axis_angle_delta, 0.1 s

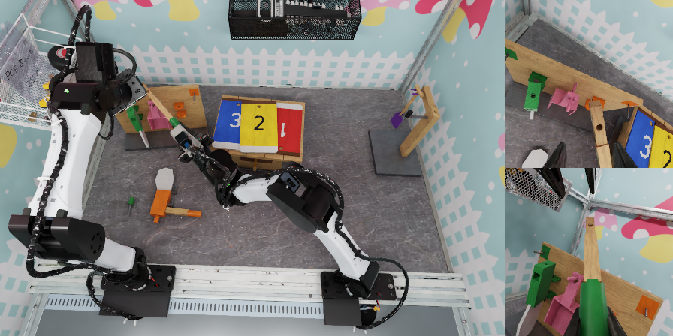R 369 204 229, 71 66 25, 58 -75 33, 18. L 402 300 335, 73 1 -68, 38 -84 39, 37. Camera -139 -19 922, 48 2 -87, 4 -100 0

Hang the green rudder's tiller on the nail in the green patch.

right position: 0.4 -0.1 -0.3; rotation: -0.79 -0.61 0.05 0.9; gripper: 0.0
left position: -1.4 -2.2 -2.0; rotation: -0.58 0.80 0.16 10.1; gripper: 3.7
